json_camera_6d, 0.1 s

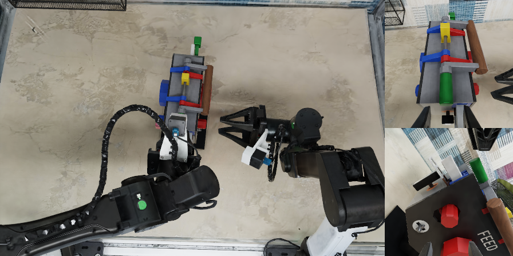R 80 -5 888, -100 -10 2, 6 -72 -69, 37. L -30 18 791, 9 -67 73, 99 13 -1, 30. Camera 1002, 1 -30 -95
{"right": {"position": [0.080, -0.005, 0.888], "rotation": [-0.083, 0.685, -0.724, 0.055, -0.722, -0.689], "gripper": 0.037}, "left": {"position": [-0.030, 0.018, 0.791], "rotation": [0.084, -0.729, -0.679, 0.992, 0.125, -0.012], "gripper": 0.030}}

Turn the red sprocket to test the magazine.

{"right": {"position": [0.079, -0.005, 0.888], "rotation": [-0.084, 0.685, -0.723, 0.053, -0.722, -0.690], "gripper": 0.038}, "left": {"position": [-0.033, 0.028, 0.748], "rotation": [0.066, -0.724, -0.687, 0.994, 0.111, -0.022], "gripper": 0.030}}
